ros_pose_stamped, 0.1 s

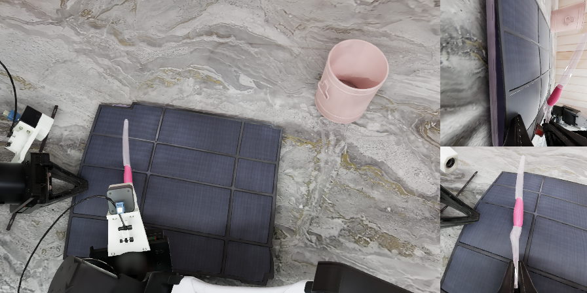R 259 63 54, 82 8 -56, 12 -99 3, 5. L 329 144 35, 15 -85 -50, -8 -51 86, 0. Camera -5 -2 848, 44 -8 -90, -4 -100 7
right_pose: {position: {x: 0.2592, y: 0.0628, z: 0.0544}, orientation: {x: -0.882, y: -0.061, z: -0.468, w: 0.016}}
right_gripper: {position: 0.0053}
left_pose: {position: {x: 0.3292, y: 0.1437, z: 0.0354}, orientation: {x: 0.865, y: 0.004, z: 0.086, w: 0.495}}
left_gripper: {position: 0.0000}

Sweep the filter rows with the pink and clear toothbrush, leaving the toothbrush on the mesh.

right_pose: {position: {x: 0.2568, y: 0.0222, z: 0.0516}, orientation: {x: -0.888, y: -0.070, z: -0.455, w: 0.006}}
right_gripper: {position: 0.0000}
left_pose: {position: {x: 0.3302, y: 0.1446, z: 0.0326}, orientation: {x: 0.870, y: 0.003, z: 0.089, w: 0.486}}
